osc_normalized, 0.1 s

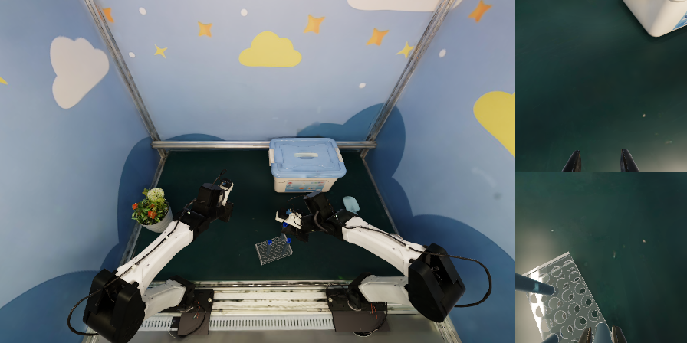R 219 -59 123, 14 70 -70, 98 -19 1, 13. L 308 162 161, 64 -30 -70, -43 -91 0, 29. Camera -119 50 884, 64 -1 -77, -1 -100 0

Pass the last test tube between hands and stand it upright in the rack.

[0.001, 0.001, -0.011, -0.003, 0.006, -0.001, 0.37, 0.000, 0.000, 0.000, 0.000, 0.000, 0.000, 0.38]
